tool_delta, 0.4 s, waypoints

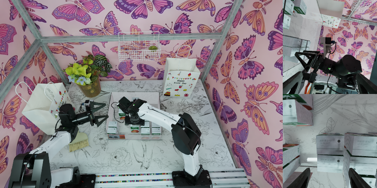R -45 802 425, -6 96 26, 100 6 -1, 63. L -202 683 428, 91 8 41, 1 -99 17, 92. Camera 919, -1 78 62, 100 1 0

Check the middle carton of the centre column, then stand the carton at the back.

R494498543490493501501 L500500500500500500500
